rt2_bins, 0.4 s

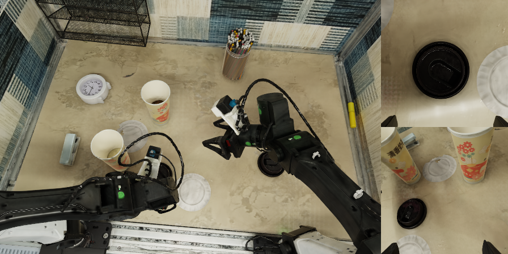R 271 -65 184, 21 82 -53, 89 -39 -24, 74. L 142 94 96, 45 -9 -89, -20 -98 -1, 86. Camera -19 -21 834, 43 3 -90, 8 -100 1

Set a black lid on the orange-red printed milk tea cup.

0 128 128 128 128 128 128 51 126 130 126 128 126 130 18
